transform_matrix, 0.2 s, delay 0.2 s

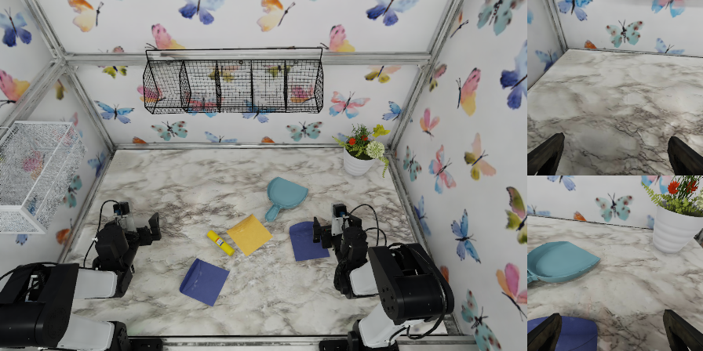R 357 -267 84, 95 8 -29, 11 -99 7, 91. L 350 319 98, 95 6 -30, 8 -100 3, 92. Camera -126 -58 876, 64 0 -77, 0 -100 0
right matrix: 0.284 0.111 0.953 0.357 0.103 -0.991 0.085 -0.267 0.953 0.074 -0.292 0.084; gripper: 0.091
left matrix: 0.302 0.077 0.950 0.350 0.052 -0.997 0.064 0.319 0.952 0.030 -0.305 0.098; gripper: 0.092

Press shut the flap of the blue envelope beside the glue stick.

left matrix: 0.392 0.062 0.918 0.338 0.023 -0.998 0.058 0.308 0.920 -0.002 -0.393 0.098
